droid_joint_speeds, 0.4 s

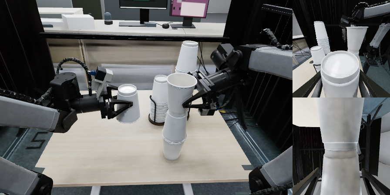R joints 14 77 67 -60 -67 113, 216 -96 275, -10 93 -37, -100 -10 2, 92. L joints -19 71 25 45 58 0, 248 75 246, 23 -97 -1, -97 -23 1, 69. Camera -236 35 571, 83 -4 -56, -4 -100 2

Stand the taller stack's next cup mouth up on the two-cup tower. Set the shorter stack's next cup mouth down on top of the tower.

[-0.22, 0.13, 0.15, -0.53, -0.05, -0.55, 0.00, -0.03, -0.12, 0.43, -0.44, 0.05, -0.06, 0.28]
